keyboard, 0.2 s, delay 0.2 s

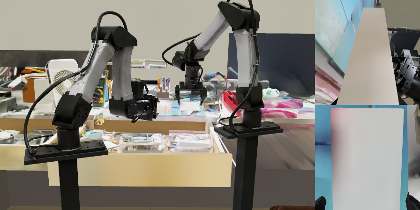R 146 310 1350, 2 93 37, 100 -1 -5, 90. L 0 309 1258, 50 18 85, 8 -98 16, 38. Camera 354, 0 23 97, 100 0 0

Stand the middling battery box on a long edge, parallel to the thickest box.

L> a15 r22 w8 i2 e1 j1 x38
